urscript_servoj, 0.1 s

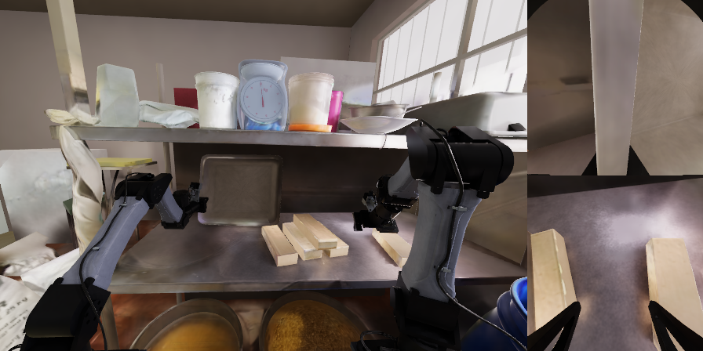R joints -25 88 49 -9 -9 -12, 373 -446 97, 65 -12 -75, -17 -99 1, 92. L joints -1 145 89 62 18 -2, 653 250 123, 94 -33 7, -33 -94 0, 5. Camera -249 -4 424, 98 -5 -19, -5 -100 2
servoj([-0.4295, 1.5418, 0.8467, -0.1594, -0.1592, -0.2110]) # right
rq_move(1) # right
servoj([-0.0119, 2.5342, 1.5452, 1.0773, 0.3136, -0.0356]) # left
rq_move(240) # left

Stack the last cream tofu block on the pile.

servoj([-0.5373, 1.5995, 0.9090, -0.1568, -0.2626, -0.2961]) # right
rq_move(0) # right
servoj([-0.0117, 2.5306, 1.5421, 1.1018, 0.3139, -0.0313]) # left
rq_move(255) # left
